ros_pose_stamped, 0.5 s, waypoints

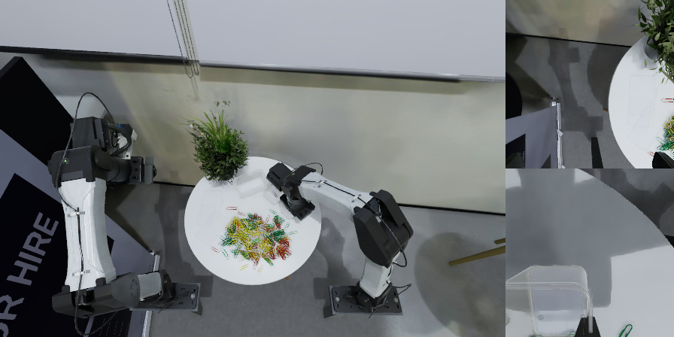R 273 -117 55, 11 -17 -98, -78 -63 2, 2. L 271 352 306, 47 -1 -88, 1 -100 2, 92. Camera -106 18 924, 53 3 -84, 2 -100 -2
right_pose: {position: {x: 0.2728, y: -0.1168, z: 0.0546}, orientation: {x: 0.899, y: -0.427, z: 0.088, w: 0.051}}
right_gripper: {position: 0.0017}
left_pose: {position: {x: 0.2706, y: 0.3519, z: 0.3063}, orientation: {x: 0.970, y: 0.009, z: 0.244, w: 0.007}}
left_gripper: {position: 0.0922}

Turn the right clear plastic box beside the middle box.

right_pose: {position: {x: 0.2772, y: -0.1250, z: 0.0561}, orientation: {x: 0.912, y: -0.398, z: 0.091, w: 0.049}}
right_gripper: {position: 0.0000}
left_pose: {position: {x: 0.2709, y: 0.3519, z: 0.3065}, orientation: {x: 0.969, y: 0.009, z: 0.245, w: 0.007}}
